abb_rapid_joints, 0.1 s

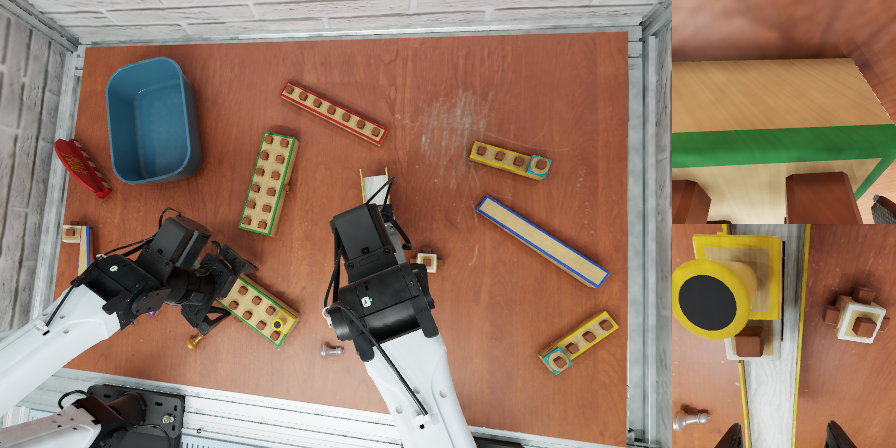R joints 26 98 76 -68 0 17, 277 -169 118, -1 1 -100, 15 -99 -1, 46. L joints -28 103 58 -44 20 -89, 242 109 31, -14 -31 -94, 88 -48 3, 93. Camera 318 -181 696, 9 17 -98, 7 -98 -17
T_ROB_R: MoveAbsJ [26.1,97.6,76.4,-68.4,0.2,17.1], vmax, fine, tool0;
T_ROB_R: g_MoveTo 46.0;
T_ROB_L: MoveAbsJ [-27.8,102.5,57.9,-43.6,19.8,-89.3], vmax, fine, tool0;
T_ROB_L: g_MoveTo 93.4;

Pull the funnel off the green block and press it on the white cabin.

T_ROB_R: g_MoveTo 46.7;
T_ROB_L: MoveAbsJ [-28.6,103.0,56.7,-43.5,19.7,-90.1], vmax, fine, tool0;
